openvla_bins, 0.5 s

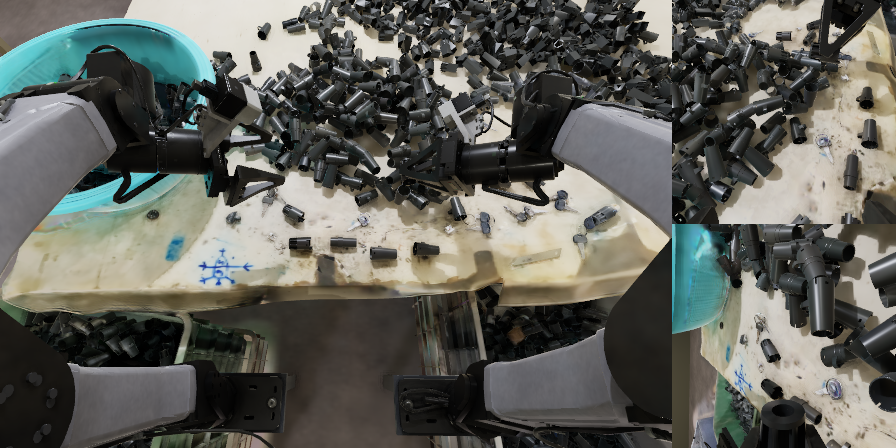R 122 -86 506, -78 -1 62, 60 23 76, 23. L -97 -97 454, 85 -5 53, 30 87 -39, 78. Camera 563, -1 -42 -91

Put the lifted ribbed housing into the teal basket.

90 134 123 127 111 144 0 149 128 139 145 151 153 215
